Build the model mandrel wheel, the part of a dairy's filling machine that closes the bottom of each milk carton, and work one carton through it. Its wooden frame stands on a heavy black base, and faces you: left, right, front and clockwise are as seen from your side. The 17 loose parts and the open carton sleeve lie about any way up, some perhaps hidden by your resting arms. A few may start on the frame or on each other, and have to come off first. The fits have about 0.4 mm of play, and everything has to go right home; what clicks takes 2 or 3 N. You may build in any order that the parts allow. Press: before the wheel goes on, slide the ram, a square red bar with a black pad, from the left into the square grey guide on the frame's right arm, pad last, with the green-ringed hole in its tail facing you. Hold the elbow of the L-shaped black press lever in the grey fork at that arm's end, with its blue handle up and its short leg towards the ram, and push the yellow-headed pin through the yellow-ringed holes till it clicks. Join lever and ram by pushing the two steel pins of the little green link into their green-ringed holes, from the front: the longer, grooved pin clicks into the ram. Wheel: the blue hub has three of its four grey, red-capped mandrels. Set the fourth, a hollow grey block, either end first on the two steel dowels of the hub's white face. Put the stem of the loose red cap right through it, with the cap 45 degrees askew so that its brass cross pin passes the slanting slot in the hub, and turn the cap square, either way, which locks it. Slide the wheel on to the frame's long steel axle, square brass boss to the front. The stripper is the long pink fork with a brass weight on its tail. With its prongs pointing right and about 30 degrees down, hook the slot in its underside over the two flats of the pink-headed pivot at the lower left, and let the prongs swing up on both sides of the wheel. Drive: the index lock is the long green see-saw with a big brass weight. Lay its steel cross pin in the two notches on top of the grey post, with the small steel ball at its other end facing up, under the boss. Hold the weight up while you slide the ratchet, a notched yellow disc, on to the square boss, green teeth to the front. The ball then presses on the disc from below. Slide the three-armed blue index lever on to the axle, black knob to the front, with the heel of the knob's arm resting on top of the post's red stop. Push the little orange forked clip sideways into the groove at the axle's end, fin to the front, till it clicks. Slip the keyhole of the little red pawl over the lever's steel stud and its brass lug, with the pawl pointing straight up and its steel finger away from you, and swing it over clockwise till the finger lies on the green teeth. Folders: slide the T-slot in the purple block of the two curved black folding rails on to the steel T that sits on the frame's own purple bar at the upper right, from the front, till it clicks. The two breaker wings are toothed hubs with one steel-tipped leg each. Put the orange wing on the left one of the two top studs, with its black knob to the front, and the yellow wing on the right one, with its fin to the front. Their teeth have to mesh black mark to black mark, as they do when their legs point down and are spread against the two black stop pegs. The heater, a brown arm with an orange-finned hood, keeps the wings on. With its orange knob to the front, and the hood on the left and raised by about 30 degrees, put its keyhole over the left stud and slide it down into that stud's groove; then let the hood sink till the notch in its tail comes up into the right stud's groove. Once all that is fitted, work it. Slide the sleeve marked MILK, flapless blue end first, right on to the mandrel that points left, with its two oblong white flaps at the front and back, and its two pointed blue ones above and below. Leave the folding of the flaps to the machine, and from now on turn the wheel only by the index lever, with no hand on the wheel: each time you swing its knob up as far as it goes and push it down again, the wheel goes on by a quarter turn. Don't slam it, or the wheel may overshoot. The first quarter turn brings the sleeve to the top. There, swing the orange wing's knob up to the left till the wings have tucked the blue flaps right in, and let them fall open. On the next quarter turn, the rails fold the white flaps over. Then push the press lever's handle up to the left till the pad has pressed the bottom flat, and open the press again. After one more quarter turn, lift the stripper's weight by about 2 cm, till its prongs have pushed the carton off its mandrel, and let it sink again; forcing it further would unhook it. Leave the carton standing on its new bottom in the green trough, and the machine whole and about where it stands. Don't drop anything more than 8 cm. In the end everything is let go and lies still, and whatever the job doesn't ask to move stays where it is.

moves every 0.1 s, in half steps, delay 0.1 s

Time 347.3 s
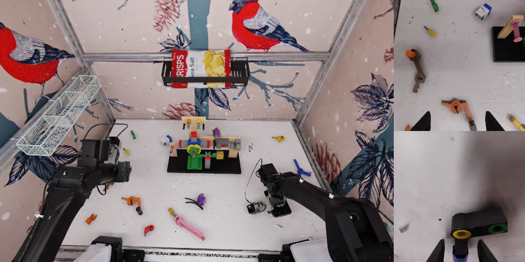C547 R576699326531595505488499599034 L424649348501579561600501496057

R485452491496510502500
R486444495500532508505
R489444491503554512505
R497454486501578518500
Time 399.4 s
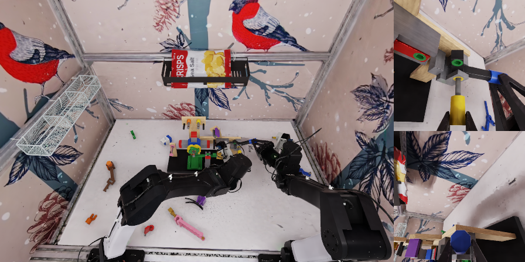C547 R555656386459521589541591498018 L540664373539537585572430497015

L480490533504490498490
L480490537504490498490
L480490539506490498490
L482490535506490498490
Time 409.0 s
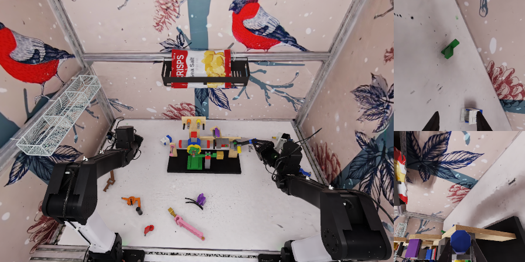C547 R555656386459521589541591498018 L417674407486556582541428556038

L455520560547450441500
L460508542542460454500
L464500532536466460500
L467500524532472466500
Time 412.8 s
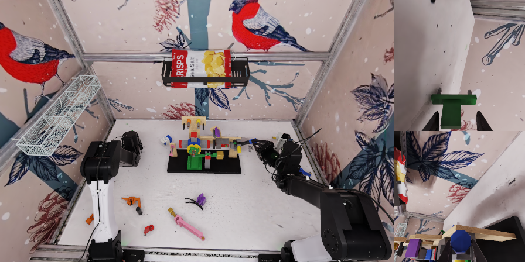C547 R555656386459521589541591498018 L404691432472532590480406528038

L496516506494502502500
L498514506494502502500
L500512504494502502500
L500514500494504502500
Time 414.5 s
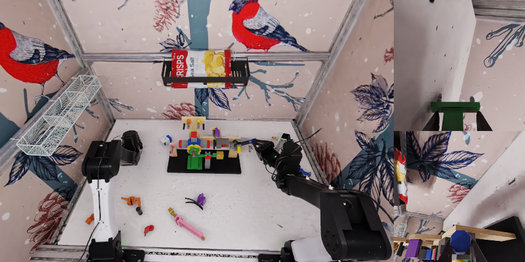C547 R555656386459521589541591498018 L403692434472533590481406528038

L500506498
L500504498
hold
hold
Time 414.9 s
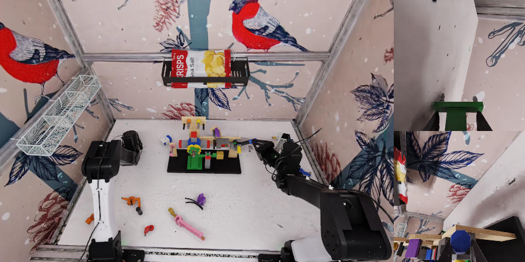C547 R555656386459521589541591498018 L403693434472534590481406530038

L500502500500500500471
L500502500500500500471
L500502500500500500484
L500502500500500500492
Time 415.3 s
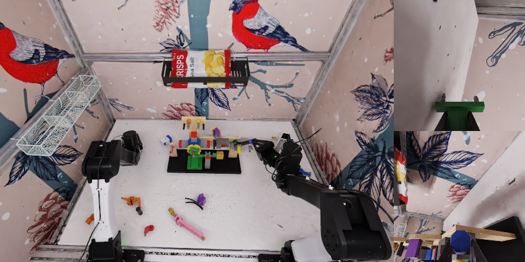C547 R555656386459521589541591498018 L403693434472534590481406530019

L500500500500500500492
L500500500500500500491
hold
hold
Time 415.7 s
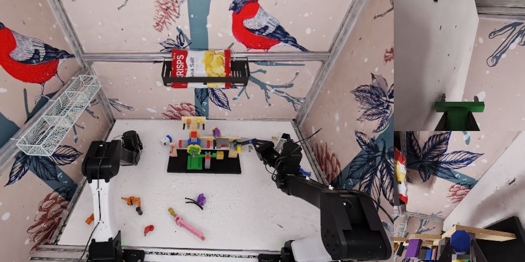C547 R555656386459521589541591498018 L403693434472534590481406530019

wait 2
L500496498
L500490498498500500490
L510468495494500506490
L518448493493502510490
L545426484489504521490
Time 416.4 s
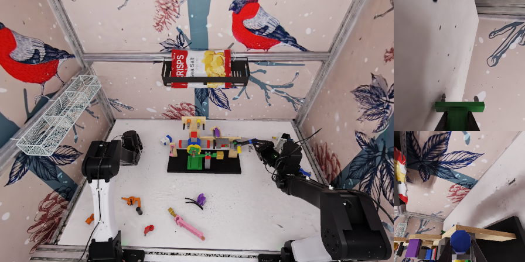C547 R555656386459521589541591498018 L403693434472535589482407532019

L569404476490508531490
L598392467492512538490
L610398456490514545490
L605412440485514549490
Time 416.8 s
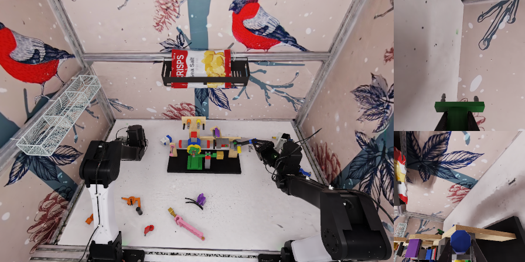C547 R555656386459521589541591498018 L415682432474536589497407537019

L598422429483512555490
L596420413481514559490
L595412405483514563490
L588410393485516565490
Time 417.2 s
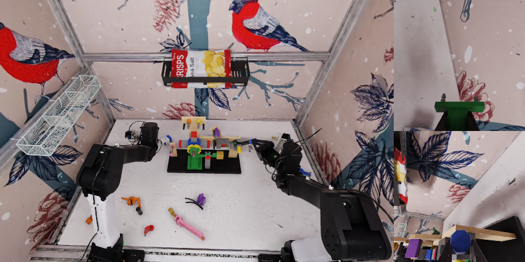C547 R555656386459521589541591498018 L435671423476537590525413542019

L582410386486516567490
L566418380488514567490
L556424381487512565490
L538434382489512565490
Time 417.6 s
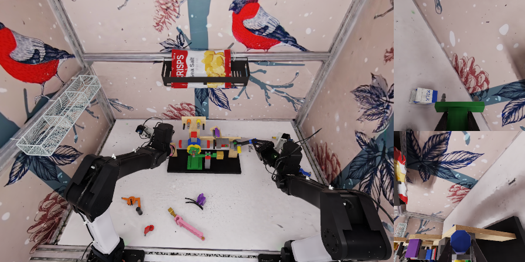C547 R555656386459521589541591498018 L452658407478534591555427540019

L526440384489510563490
L516444379489510567490
L511442373492510571490
L503438358492512579490
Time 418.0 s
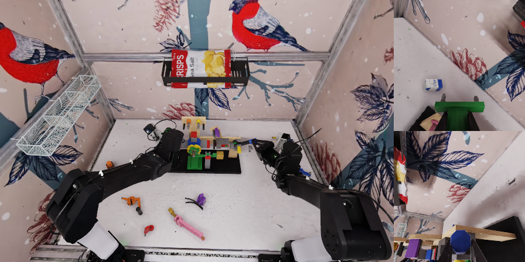C547 R555656386459521589541591498018 L462648390479531593578448535019

L492434348494514584490
L495438360500516574490
L499444376505516562490
L536468424506514536490
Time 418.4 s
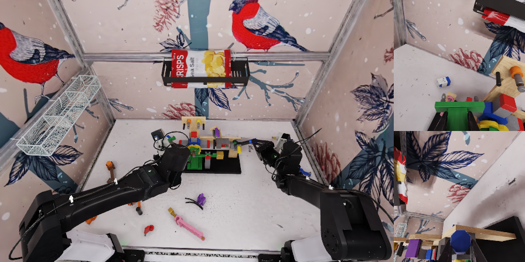C547 R555656386459521589541591498018 L468637368484524596595476522019

L570490462505512514490
L604514497504512494490
L629520515505512478490
L641522517506512466490
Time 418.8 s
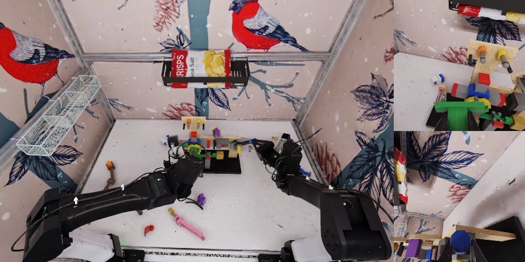C547 R555656386459521589541591498018 L481639363491523597599488512019

L649522514506514456490
L651528508503514452490
L648534502503514450490
L644546496501516452490
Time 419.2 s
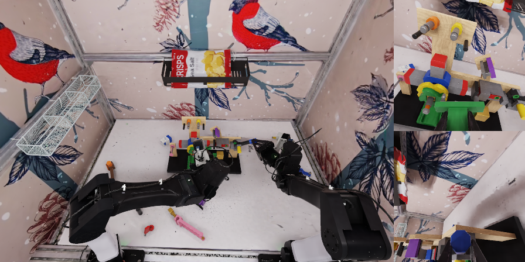C547 R555656386459521589541591498018 L504648366501524597597477505019

L640554493500516456490
L616546500500514462490
L597536511500510468490
L557510519501506474490
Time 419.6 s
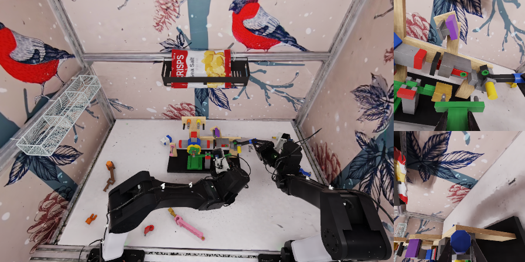C547 R555656386459521589541591498018 L524662366512525596593464498019

L531490522503502478490
L513478515503500482490
L507476510503498484490
L504482506501498488490
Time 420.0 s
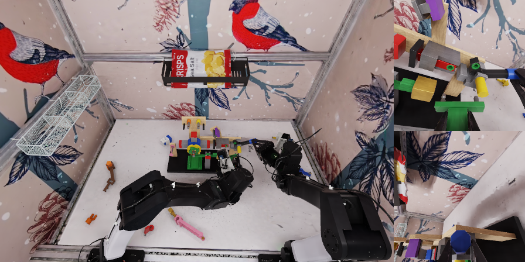C547 R555656386459521589541591498018 L530664368516525596591459496019

L504486502501498490490
L504486502502498492490
L504488500502498492490
L502490500502498492490
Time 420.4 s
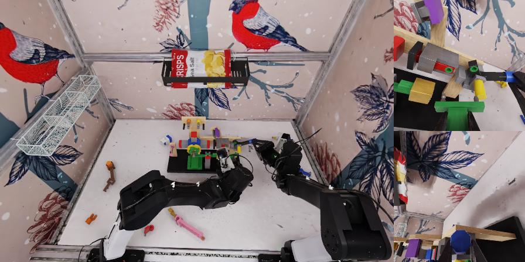C547 R555656386459521589541591498018 L530663369516524596590458496019

L502490500502498492490
L502490500502498492490
L502490500502498492490
L502490500502498492490
L502490500502498492490
L502490500502498494490
L500492500
L500494500
